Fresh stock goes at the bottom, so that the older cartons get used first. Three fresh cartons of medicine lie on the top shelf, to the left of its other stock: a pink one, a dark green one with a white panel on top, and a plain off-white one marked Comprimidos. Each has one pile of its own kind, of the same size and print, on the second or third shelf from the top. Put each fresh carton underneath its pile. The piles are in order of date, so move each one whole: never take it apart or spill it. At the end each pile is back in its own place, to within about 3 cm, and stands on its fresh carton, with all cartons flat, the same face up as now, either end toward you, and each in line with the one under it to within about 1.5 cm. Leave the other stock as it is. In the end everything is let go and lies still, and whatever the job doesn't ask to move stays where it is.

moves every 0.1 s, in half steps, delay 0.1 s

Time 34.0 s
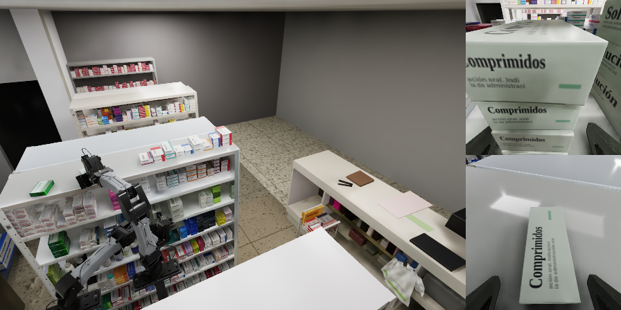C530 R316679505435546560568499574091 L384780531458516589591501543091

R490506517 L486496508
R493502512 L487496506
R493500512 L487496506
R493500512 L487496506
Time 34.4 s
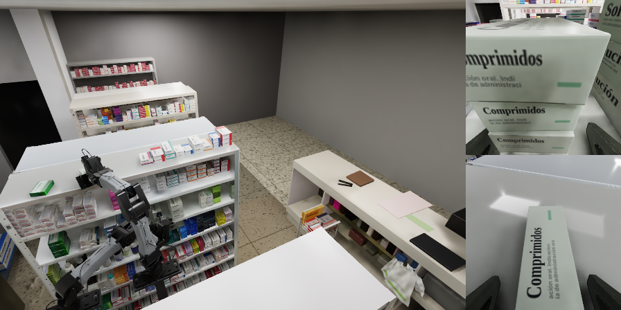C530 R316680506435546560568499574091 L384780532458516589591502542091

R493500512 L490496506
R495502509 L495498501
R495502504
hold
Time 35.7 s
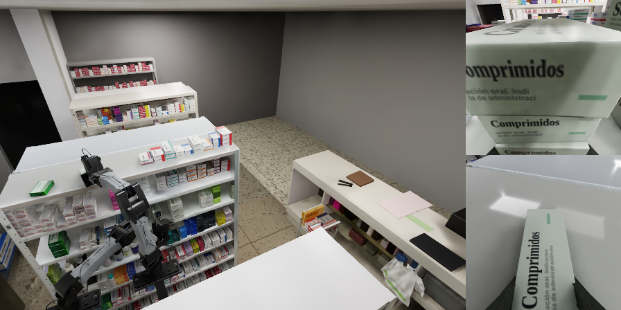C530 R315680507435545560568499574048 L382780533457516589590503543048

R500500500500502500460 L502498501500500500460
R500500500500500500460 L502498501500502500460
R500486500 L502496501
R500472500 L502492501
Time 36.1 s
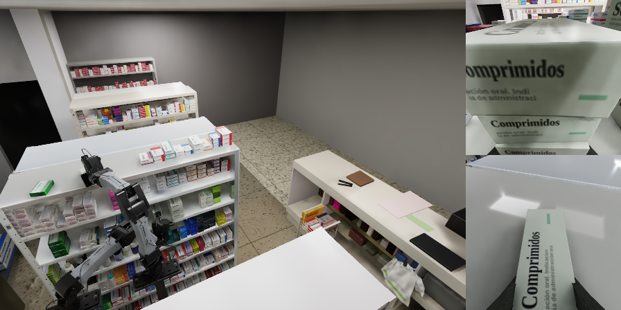C530 R314680507435545560568499574047 L382780533457516589590503543048

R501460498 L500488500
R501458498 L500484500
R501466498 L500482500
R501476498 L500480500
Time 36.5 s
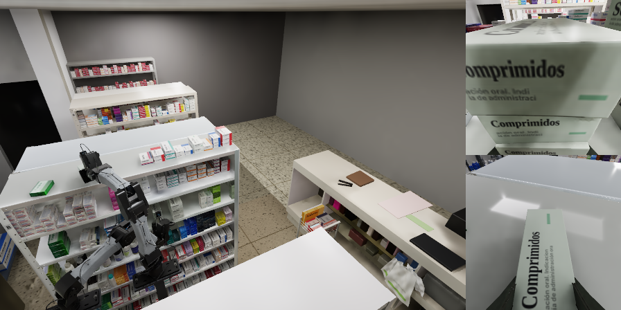C530 R314673507434545561568499574047 L382780533457516589590503543048

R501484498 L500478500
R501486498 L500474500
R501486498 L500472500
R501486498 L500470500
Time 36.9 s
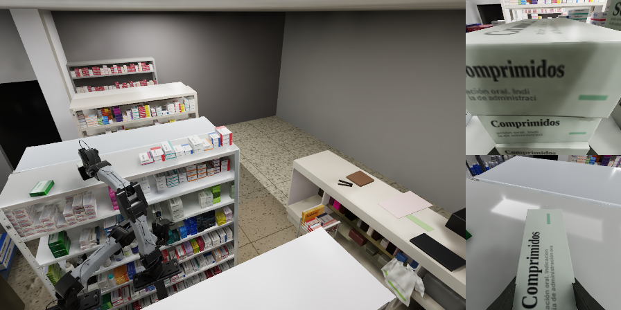C530 R314670507434545561568499574047 L382780533457516589590503543048

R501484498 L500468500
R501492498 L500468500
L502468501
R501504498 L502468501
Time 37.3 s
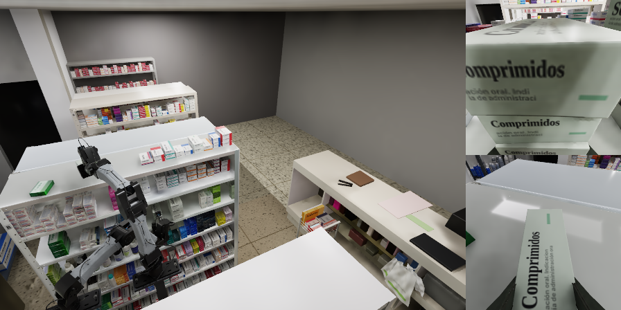C530 R314667507434544561568499574047 L382779532458516589590504542048

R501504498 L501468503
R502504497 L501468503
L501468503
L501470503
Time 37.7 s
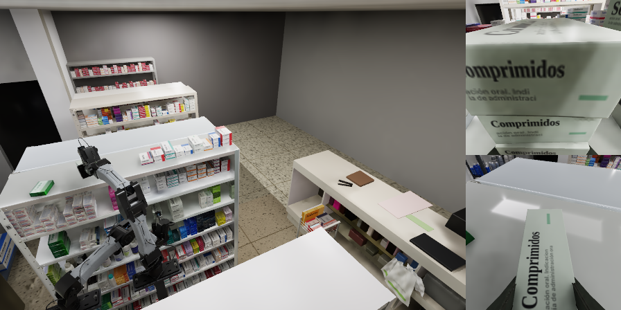C530 R314668507434545561568499574047 L382779532458517589591504542048

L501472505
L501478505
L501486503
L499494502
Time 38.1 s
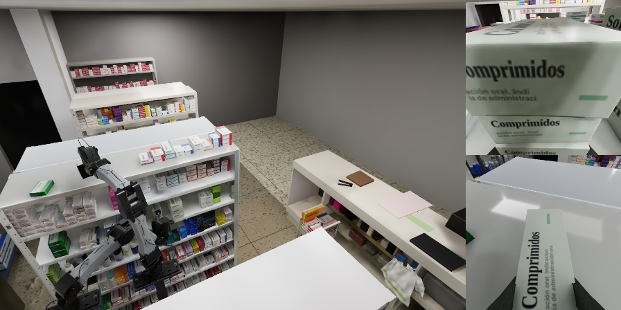C530 R314668507434545560568499574047 L382776532458516589591503542048

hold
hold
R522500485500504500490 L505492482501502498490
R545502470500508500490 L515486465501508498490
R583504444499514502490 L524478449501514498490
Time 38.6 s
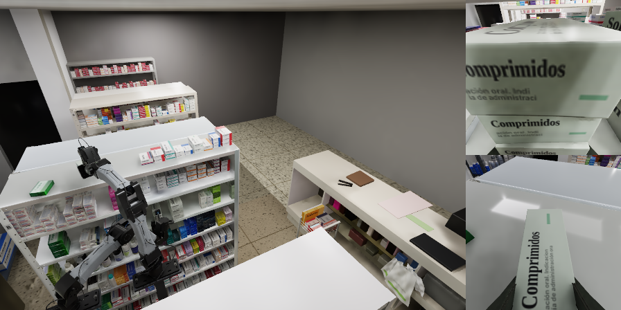C530 R315669506435546560568499574047 L381776531458516589591504542048

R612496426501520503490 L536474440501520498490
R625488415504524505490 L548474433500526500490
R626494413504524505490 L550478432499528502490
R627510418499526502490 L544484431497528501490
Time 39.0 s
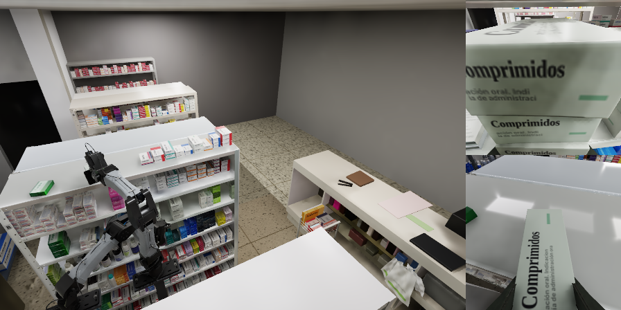C530 R332667494439545565573499568047 L384770521466515593594502534048

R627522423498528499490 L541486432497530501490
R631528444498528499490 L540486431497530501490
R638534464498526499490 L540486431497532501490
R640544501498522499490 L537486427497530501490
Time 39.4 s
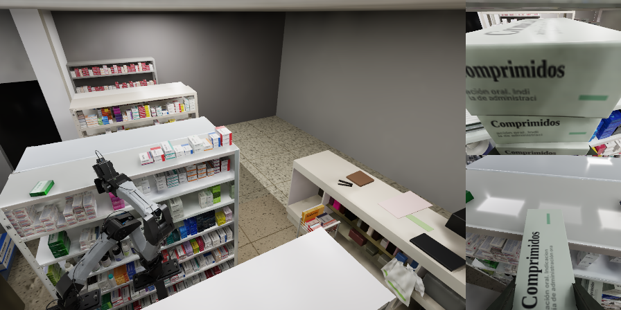C530 R353668481447545572580499560047 L388766510478515596598502522048

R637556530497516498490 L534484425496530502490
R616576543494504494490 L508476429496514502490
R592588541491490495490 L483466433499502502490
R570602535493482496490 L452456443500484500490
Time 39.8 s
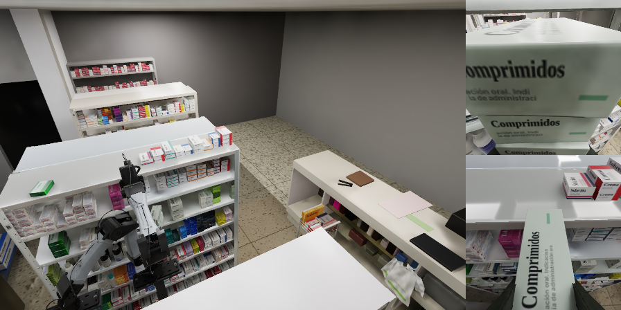C530 R381674487462545581591500542047 L390761498489517598599503511048

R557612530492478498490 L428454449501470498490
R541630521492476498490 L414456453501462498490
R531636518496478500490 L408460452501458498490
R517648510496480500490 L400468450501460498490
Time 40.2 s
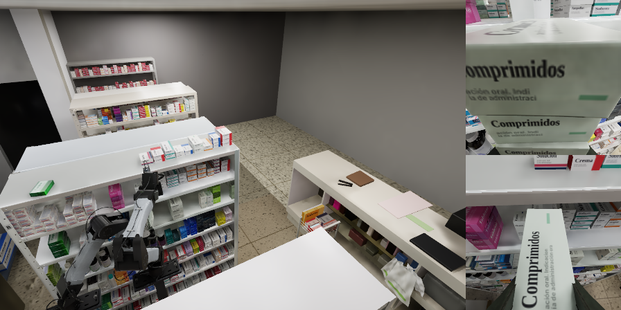C530 R396691495464547580591499541047 L380752490477516596597504522048

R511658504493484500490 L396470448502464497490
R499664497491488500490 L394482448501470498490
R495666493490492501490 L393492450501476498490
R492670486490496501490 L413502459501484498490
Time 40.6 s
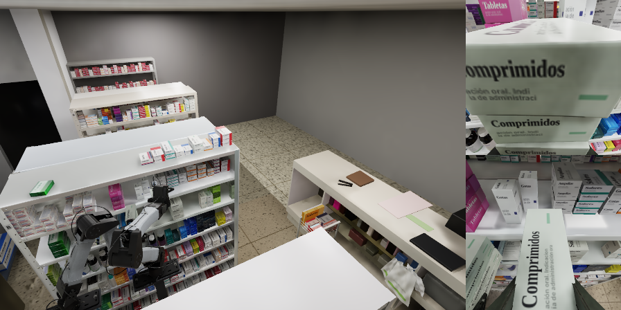C530 R400714499461548579589498545047 L365745482463515592593503537048

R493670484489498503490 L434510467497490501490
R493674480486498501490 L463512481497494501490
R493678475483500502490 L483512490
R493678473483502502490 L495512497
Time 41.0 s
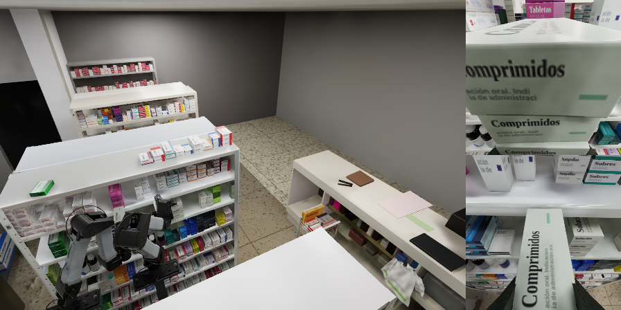C530 R400738501461546580589496545047 L355744477458515589590502543048

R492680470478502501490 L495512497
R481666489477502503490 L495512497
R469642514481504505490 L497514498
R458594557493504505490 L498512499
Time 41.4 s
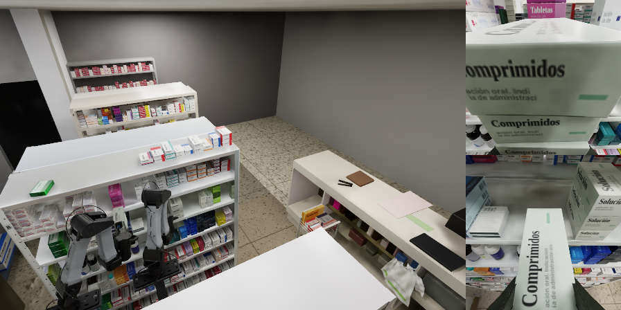C530 R397765502461548578589498546047 L354744477457515589590502543048

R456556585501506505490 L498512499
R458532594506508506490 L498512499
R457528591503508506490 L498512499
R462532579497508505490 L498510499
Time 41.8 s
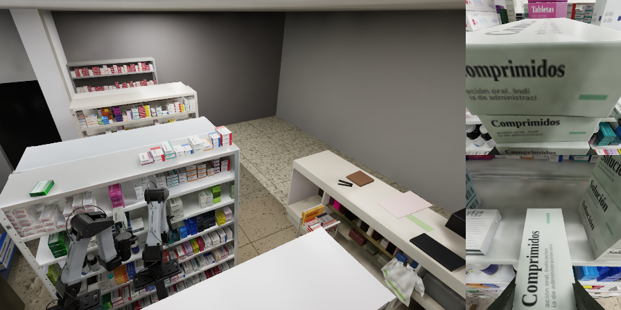C530 R389774518459545579588498547047 L354744477457515589590502543048

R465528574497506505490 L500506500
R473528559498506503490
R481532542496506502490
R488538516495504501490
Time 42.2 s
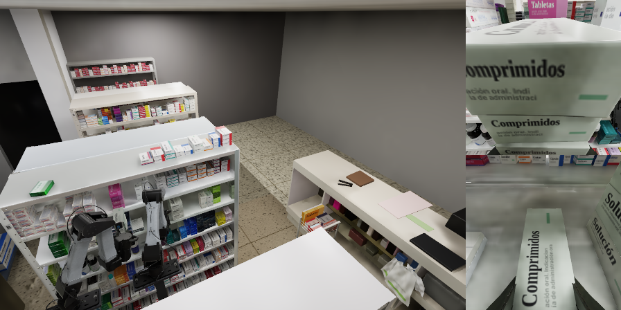C530 R382777531459543580589499546047 L354745477457515589590502543048

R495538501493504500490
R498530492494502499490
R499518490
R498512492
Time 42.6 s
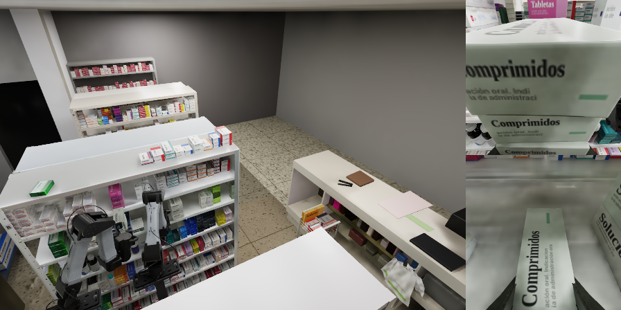C530 R382781533460544580589500545047 L354745477457515589590502543048

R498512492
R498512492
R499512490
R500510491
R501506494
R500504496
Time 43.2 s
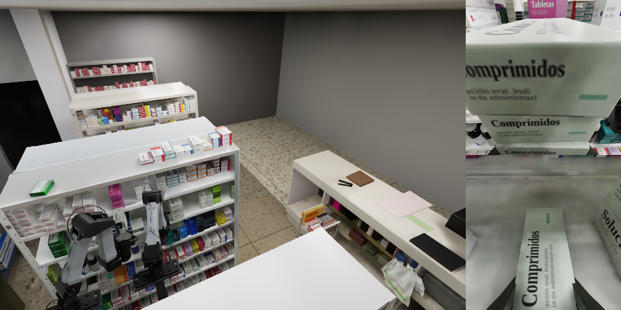C530 R381782533460545580589500545047 L354745477457515589590502543048

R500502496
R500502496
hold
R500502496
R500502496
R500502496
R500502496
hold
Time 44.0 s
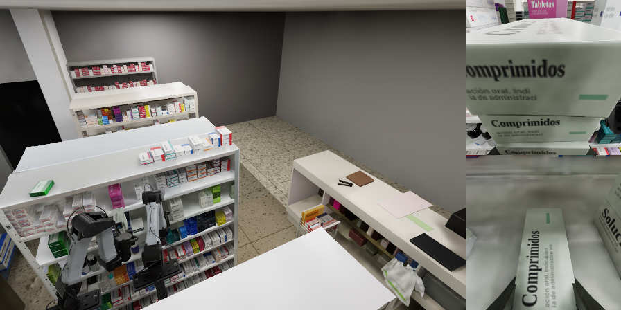C530 R381783533460545580589500545047 L354745477457516589590502543048

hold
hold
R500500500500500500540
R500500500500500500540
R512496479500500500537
